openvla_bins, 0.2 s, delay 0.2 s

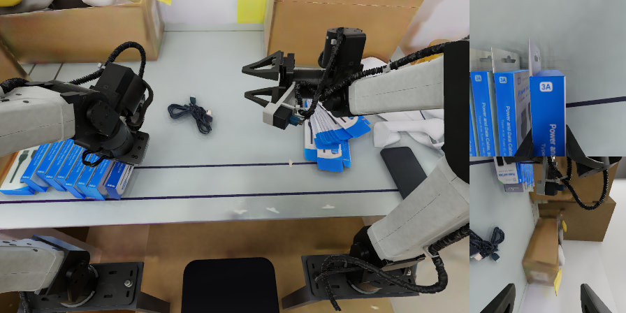R 30 -153 539, -98 -7 18, -10 -59 -80, 60. L -239 -8 581, -18 22 96, 96 25 12, 22. Camera 554, 2 -55 -83

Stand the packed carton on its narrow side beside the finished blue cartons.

128 128 128 128 128 128 164 127 129 132 128 128 128 52
